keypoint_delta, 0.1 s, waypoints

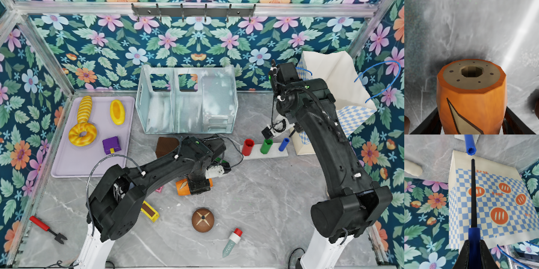R 313 586 431, 56 74 37, -43 -12 89, 15. L -10 820 306, -1 100 1, 28 1 -96, 65. Camera 853, 1 85 53, 100 -1 0

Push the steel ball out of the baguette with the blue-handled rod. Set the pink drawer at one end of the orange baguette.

R508500501482506511494510485 L499490500509500479495500521
